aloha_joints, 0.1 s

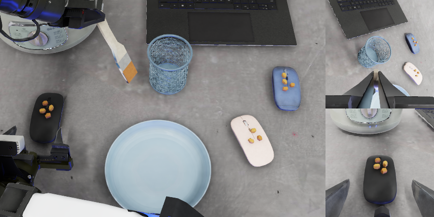R joints 71 155 132 -30 65 50, 347 209 51, 93 -7 -37, -6 -100 2, 81. L joints -16 110 113 -53 29 -5, 453 83 246, 38 -62 -69, -46 -77 45, 4. Camera 5 3 727, 51 -4 -86, -1 -100 3
[-0.282, 1.918, 1.965, -0.929, 0.508, -0.094, 0.05, 1.245, 2.708, 2.301, -0.529, 1.127, 0.872, 0.92]

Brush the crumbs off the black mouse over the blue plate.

[-0.282, 1.918, 1.965, -0.929, 0.508, -0.094, 0.00, 1.236, 2.720, 2.304, -0.505, 1.122, 0.857, 0.90]
